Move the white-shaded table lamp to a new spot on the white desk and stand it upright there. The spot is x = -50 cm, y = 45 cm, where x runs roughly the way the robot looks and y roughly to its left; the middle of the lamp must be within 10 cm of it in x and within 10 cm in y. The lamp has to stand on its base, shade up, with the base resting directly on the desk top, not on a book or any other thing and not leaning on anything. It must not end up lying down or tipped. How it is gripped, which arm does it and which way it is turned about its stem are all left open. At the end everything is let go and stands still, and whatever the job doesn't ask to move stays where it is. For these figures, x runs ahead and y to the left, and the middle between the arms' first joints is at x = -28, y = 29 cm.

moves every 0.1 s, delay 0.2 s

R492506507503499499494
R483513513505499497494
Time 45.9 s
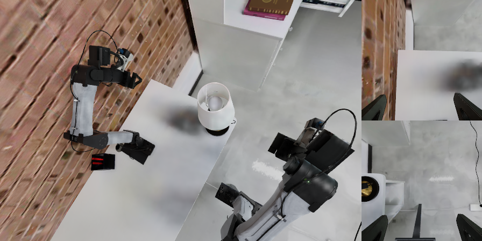C569 R560661269521588541587502451092 L405661353524588542587500451092

R474517516508499495491
R469516514511500494493
R470516511512502494500
R481510505508504497500
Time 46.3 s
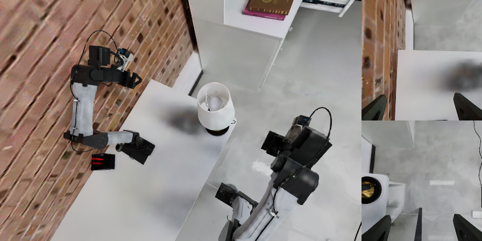C569 R554668274522586547590501456082 L405661353524588542587500451092

R482513503508504497494
R480516506511503495494
R472521506513501494500
R484512501510503496500
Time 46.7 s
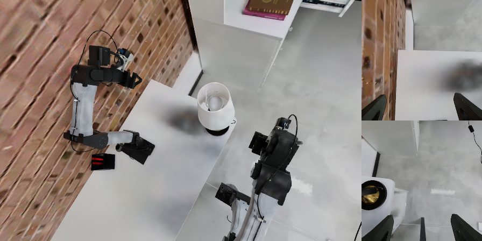C569 R545674278525579556591501459076 L405661353524588542587500451092

R485513499510504496493
R482515502512504495493
R474522501513502495500
R486513499510504497500
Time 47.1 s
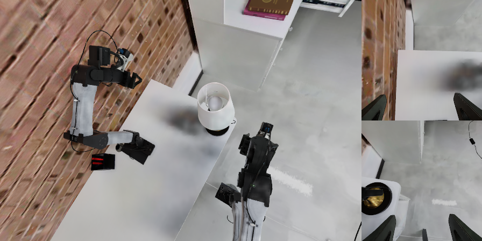C569 R536681280526570566593500462070 L405661353524588542587500451092

R488513498510505496494
R484514500514504495494
R477521499514502495500
R490514497510505497500
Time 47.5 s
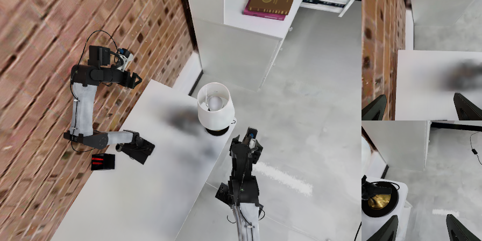C569 R527688281527561574594500466064 L405661353524588542587500451092

R490512498511506497493
R485512500514504496493
R478520499515503496500
R491514497510505497500
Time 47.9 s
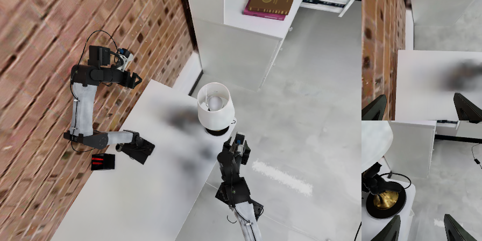C569 R518695282526551582595500470058 L405661353524588542587500451092

R491512498510506497500
R485514502512505497500
R484517501510503496500
R487521501507504495500
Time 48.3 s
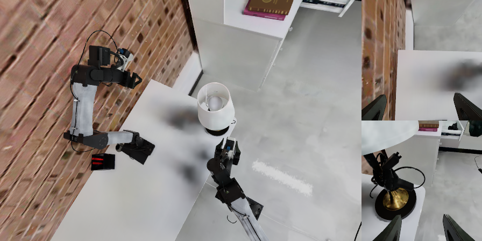C569 R510701282525538589596502473056 L405661353524588542587500451092

R484518504509504496500
R481517506509503496500
R485520505505503494500
R491513504504503494500
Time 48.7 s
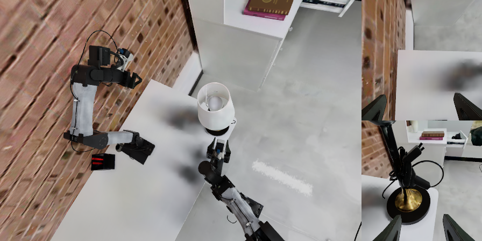C569 R501707285524527593597503475056 L405661353524588542587500451092

R492508505503503495500
R492505505503502496500
R491503507503502497500
R491500508504501498500
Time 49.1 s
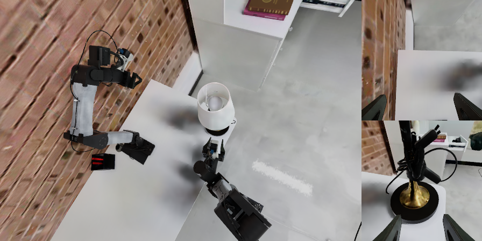C569 R496714287525523594597500474056 L405661353524588542587500451092

R491497508504501499500
R491496508503501499500
R491495508503501500500
R490494509504501501500
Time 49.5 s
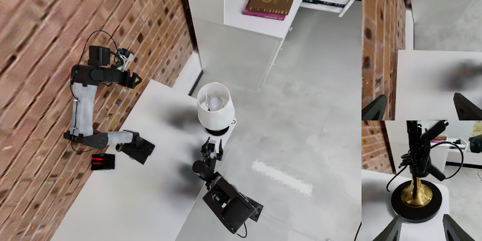C569 R494716288525521594597498474056 L405661353524588542587500451092

R489495509504501501500
R491495508503501500500
R493494506
R495493505503501501500
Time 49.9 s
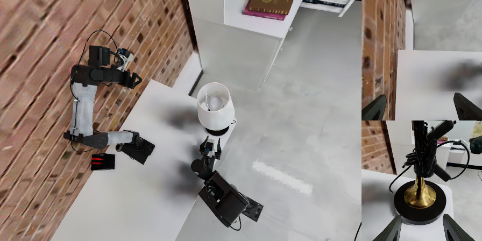C569 R493717289525520595597498475056 L405661353524588542587500451092

R495493505503501501500
R495493505503501501500
R495493504503501501500
R497495503
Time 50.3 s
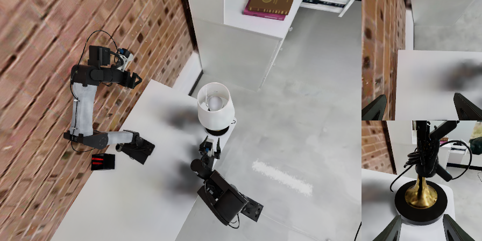C569 R492717290525520595597497475056 L405661353524588542587500451092

R499497501
hold
hold
hold
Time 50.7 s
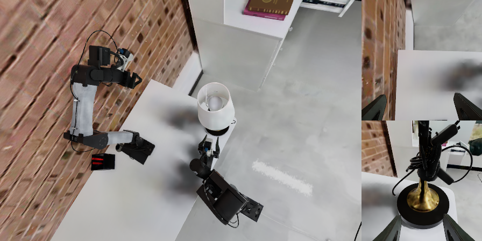C569 R491716291526518595597498474056 L405661353524588542587500451092

hold
R504499513501500500500
R508497526503500500500
R510500535
R509504535500497496500
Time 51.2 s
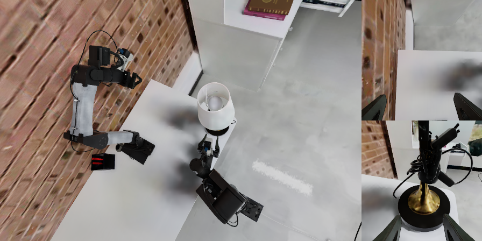C569 R491714293527516595596501473056 L405661353524588542587500451092

R505503531500496497500
R502504520499495497500
R501503517499495498500
R501502516500496499500
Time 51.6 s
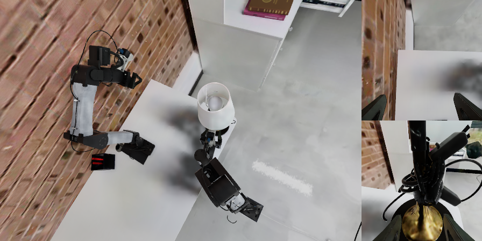C569 R495714303529513595596500471056 L405661353524588542587500451092

R502502516500497499500
R502503514
R502503512
R502502511
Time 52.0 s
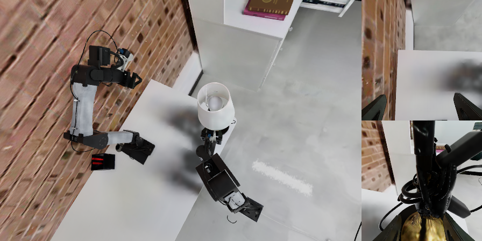C569 R496714308527512595596499473056 L405661353524588542587500451092

R503502511
R503503511
R503504509500498499500
R502504506
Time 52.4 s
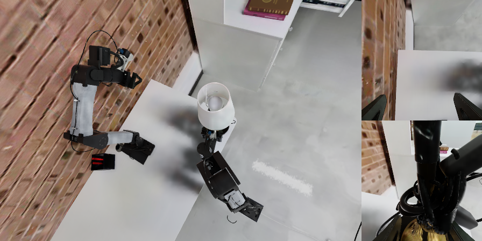C569 R496714311527511596596500473056 L405661353524588542587500451092

R501504503
R501502503
R501502502
R501502502
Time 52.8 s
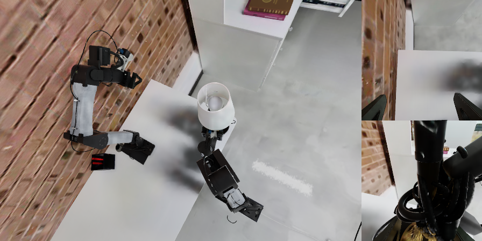C569 R497714312527511596596499473056 L405661353524588542587500451092

R501502502
hold
hold
hold
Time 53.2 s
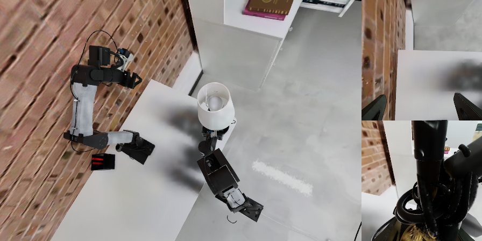C569 R497715313526511596597499474056 L405661353524588542587500451092

hold
hold
R501500500500501500460
R501500500500501500460
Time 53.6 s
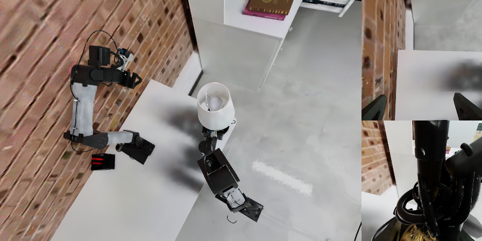C569 R497715313525511596597499475056 L405661353524588542587500451092

R501500499500501500466
R499500499500500501478
R499500500500499501478
R499500499500499500478
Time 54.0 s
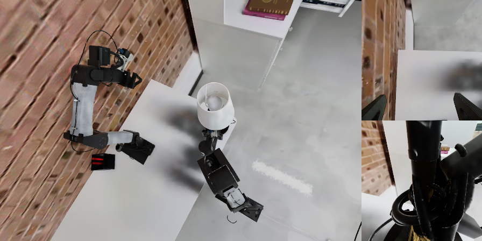C569 R497715313526511596597499474023 L405661353524588542587500451092

R499493499
R499486499
R499473499
R499461500
R499462500504500502490
R500465502507501504490
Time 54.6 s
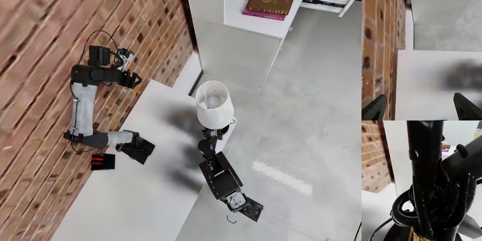C569 R497714313525516595597495475023 L405661353524588542587500451092

R500467503510501505490
R500467503510502505490
R500467503510502505490
R500467503511502505490
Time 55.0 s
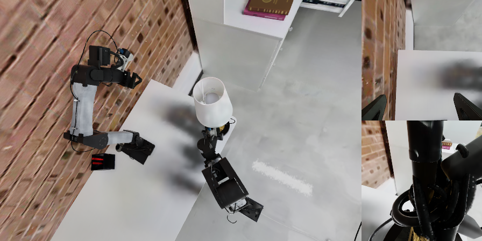C569 R497714312525520595597492476023 L405661353524588542587500451092

R500469503510502504490
R501476502508502503490
R502485502504502502490
R501493502
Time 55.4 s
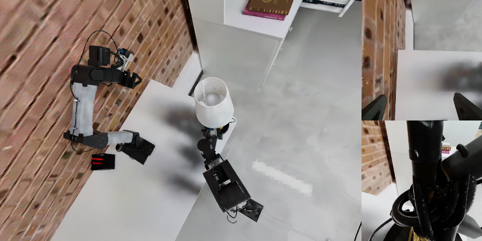C569 R497708312525515596597497476023 L405661353524588542587500451092

R499497502
R498498502
R498498502
R499499502
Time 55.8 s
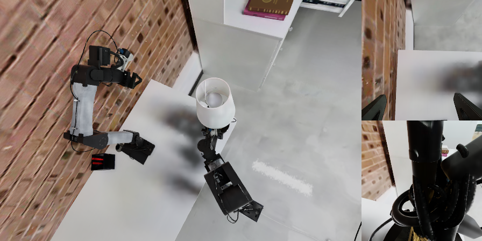C569 R498706312526513596597498474023 L405661353524588542587500451092

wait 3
R491499494500497500490
R482499487500494500490
R473498478500491500490
R468500471500488500490
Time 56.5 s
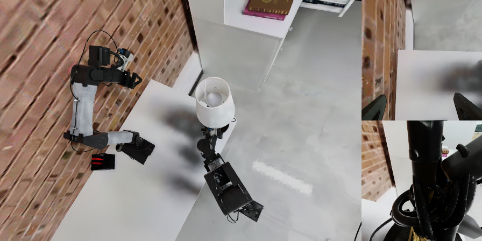C569 R496705313525512596597498475023 L405661353524588542587500451092

R473506469498490499490
R476510469497491498490
R475509468497491498490
R474509466497490498490
